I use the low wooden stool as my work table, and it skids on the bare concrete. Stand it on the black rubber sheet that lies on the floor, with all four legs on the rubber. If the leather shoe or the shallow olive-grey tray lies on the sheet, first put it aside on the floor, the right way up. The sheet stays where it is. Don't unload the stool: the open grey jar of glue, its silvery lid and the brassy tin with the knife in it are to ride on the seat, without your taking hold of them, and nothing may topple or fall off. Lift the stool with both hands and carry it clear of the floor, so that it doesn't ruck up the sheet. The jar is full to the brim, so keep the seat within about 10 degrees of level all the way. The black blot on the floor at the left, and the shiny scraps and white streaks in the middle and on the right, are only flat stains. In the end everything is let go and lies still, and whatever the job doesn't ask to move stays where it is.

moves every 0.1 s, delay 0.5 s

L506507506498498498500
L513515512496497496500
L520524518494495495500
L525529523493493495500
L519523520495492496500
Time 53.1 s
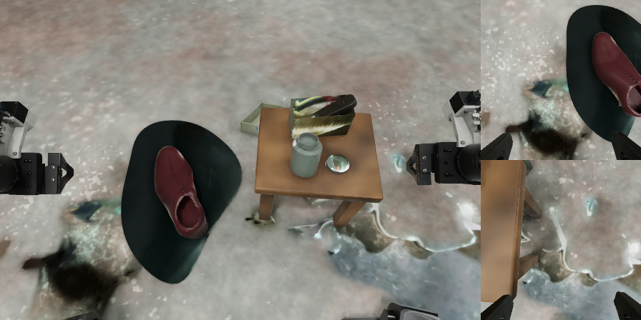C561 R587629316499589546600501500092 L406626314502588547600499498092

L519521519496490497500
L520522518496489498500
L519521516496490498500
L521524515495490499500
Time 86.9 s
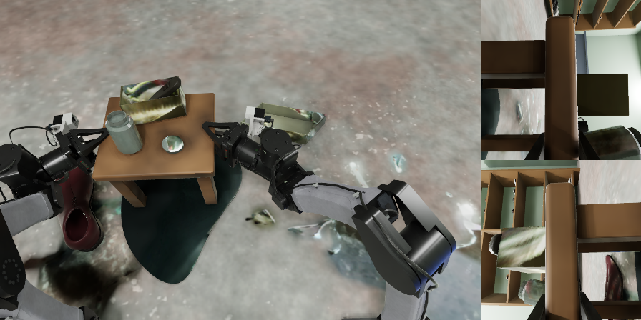C561 R476646352418496558497600503026 L421647349582498557500400496026

R499512498498498496490 L499504501496499498490
R499511498498498496490 L499504501496499498490
R499511498498498496490 L499504501496499498490
R499511498498498496490 L499503501496499498490
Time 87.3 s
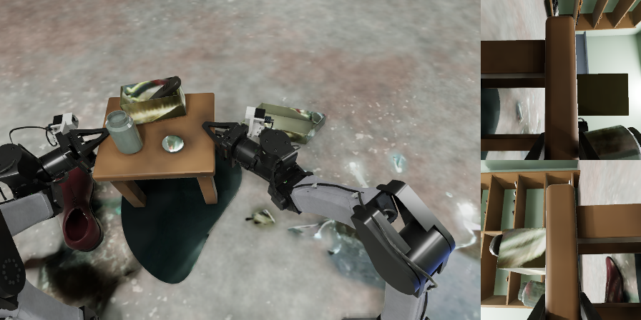C561 R476646352419496559497600503026 L421647349582498557500400496026

R499511498498498496490 L499504501496499498490
R499511498498498496490 L499503501496499498490
R499511498498498496490 L499503501496499498490
R499511498498498496490 L499503501496499498490
R499511499498499496490 L499503501496499498490
R500510499498499497490 L499503501497499498490
R500510499498499497490 L499503501497499498490
R500510499498499497490 L499503501497500498490
R499510498498499497490 L499503500497500498490
R499508498499499497490 L499503500497500498490
R499508499499499497490 L499503500497500498490
R500508499499499497490 L500503500497500498490
R500508499499499497490 L499503500497500498490
R499508498499499497490 L499503500497500498490
R499508498499499497490 L499503500497500498490
R499508498499499497490 L499502500
R500508499499499497490 L499503500
R499508499499499497490 L500503500
R499508498499499497540 L500502500498500499540
R499508498499499497540 L499502500498500499540
R499507499497499499540 L500502500500500500540
R500490500498499506511 L503498500507500504511
R499487499497499508505 L504498500509501506506
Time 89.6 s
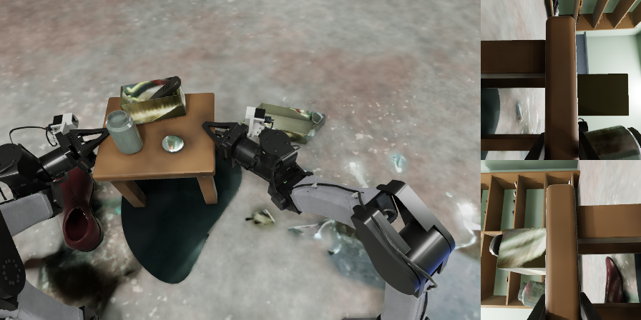C561 R476646352419496559497600503026 L421647349582498557500400497026

R499485499498500508500 L504497500509501506500
R499485499498500508500 L503497500509500506500
R500485501499500507500 L502497500508500505500
R500486501500500507500 L501498500507500504500
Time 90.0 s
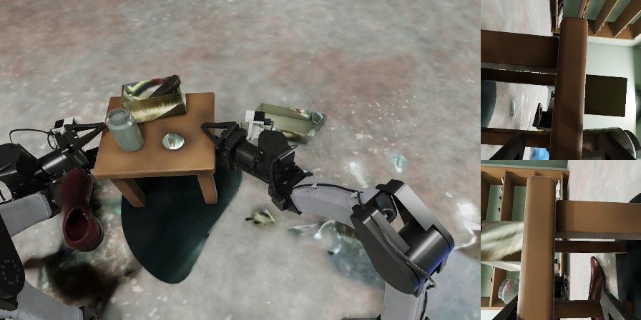C561 R476652352419505558508600503073 L420648349581499558493401508073

R511485502502500506500 L490498502504497503500
R522486502503501504500 L479499504502495501500
R520490501502500502500 L480500504500495500500
R524485503503501502500 L475500506499494499500
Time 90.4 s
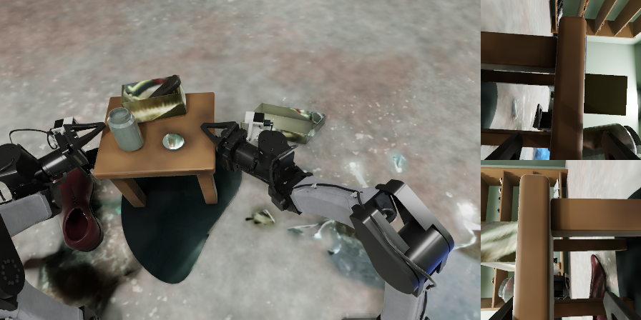C561 R476652352418505558505600499073 L420648349581499558496400504074

R525484502503501501500 L476500507499494499500
R527484501503501501500 L475499508499494499500
R525483501503501501500 L475499509499495499500
R520482500503501501500 L479500509498496499500
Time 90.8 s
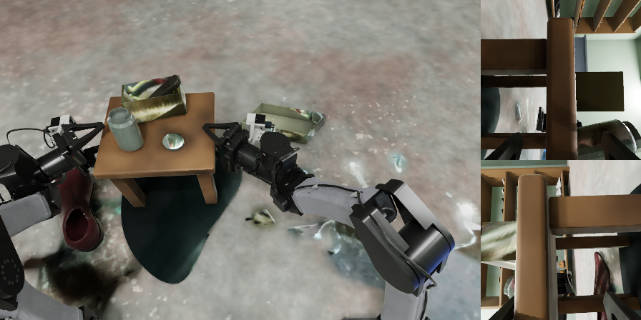C561 R478652351417502556502600498074 L417647349580498560499400499074

R515477498504500502500 L481502509498496499500
R513475497505500502500 L483504508497497498500
R513475498505500502500 L483505508496497497500
R514477498505501502500 L483506508496497497500
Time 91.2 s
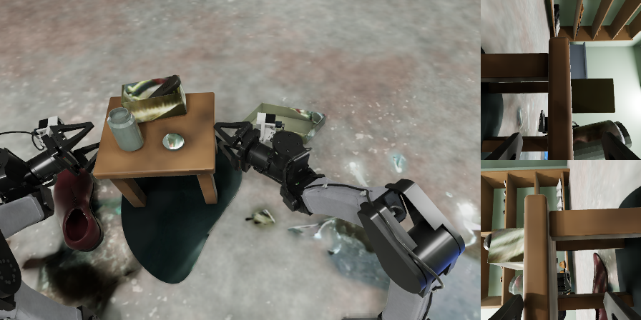C561 R485654352418504557502600497074 L412646349577498564499400498074

R514477498505501502500 L483505508496497497500
R511477498505500502500 L486505508496497497500
R508475498505500503500 L488504507496498497500
R506475498505500503500 L491505507496498497500
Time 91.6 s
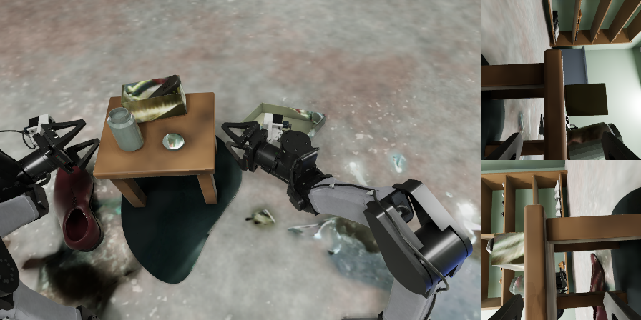C561 R488654352418504557502600497074 L408645350575498566501400496074

R505475498505501502500 L491505507496498497500
R506475498506501502500 L491505507496498497500
R506475498506501502500 L491505507496498497500
R505479499505501502500 L492505506496499497500
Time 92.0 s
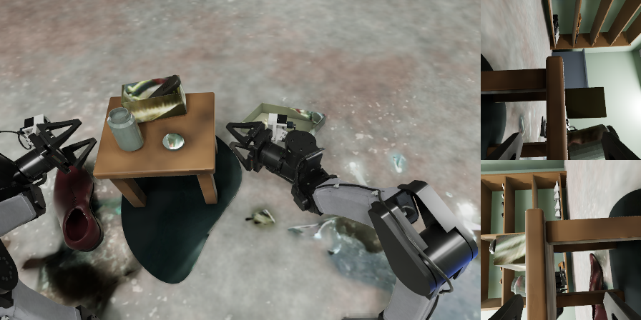C561 R490654353418504557502600496074 L406645350574498567501400496074

R504489500503501501500 L494505504496499497500
L497504502496499497500
R500503501 L499501501497500498500
R500502501
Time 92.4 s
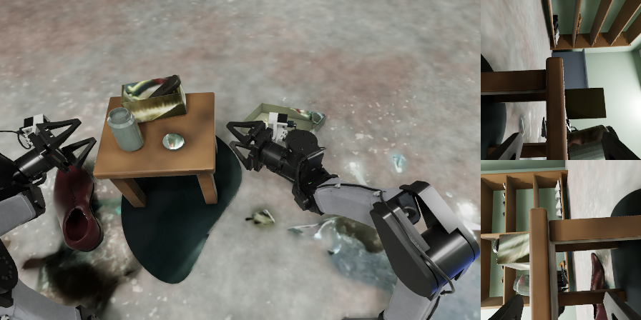C561 R490651352418502557501600498074 L406645351574498567501400496074

R500502501
R500502501
hold
R500502501
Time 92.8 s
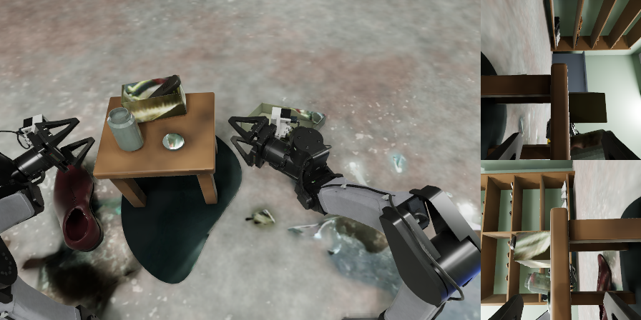C561 R491647352418500557500600500074 L404647352573498568499400499074

R500502501
R500502501
R500502501
R500503501
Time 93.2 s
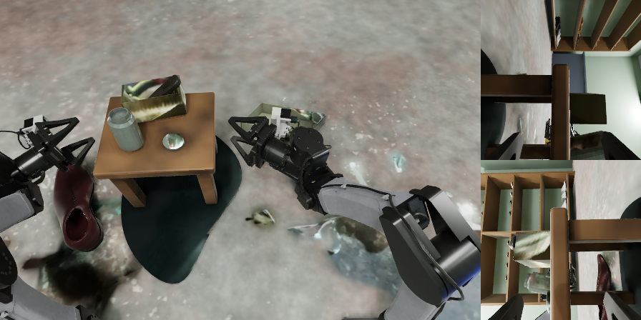C561 R491647352418499557500600501074 L404647352573499568498400500074

R500502501
R500503501
R500503501
R500503501
R500503501
R500503500
R500503500
R500503500
hold
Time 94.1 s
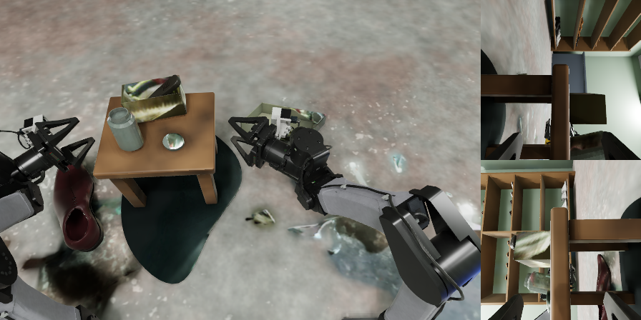C561 R491647352418499557500600501074 L404647352573499568498400500074

done
